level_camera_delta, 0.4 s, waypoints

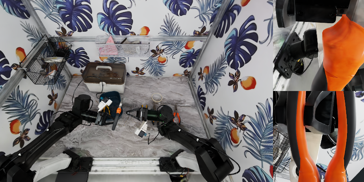R -39 587 315, -99 -16 4, 12 -86 -49, 92. L -113 617 281, 96 23 -12, 16 -88 -45, 14. Camera 882, 0 79 62, 100 0 0

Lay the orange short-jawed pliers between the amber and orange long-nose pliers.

R459490509500503500501 L500500500500500500486
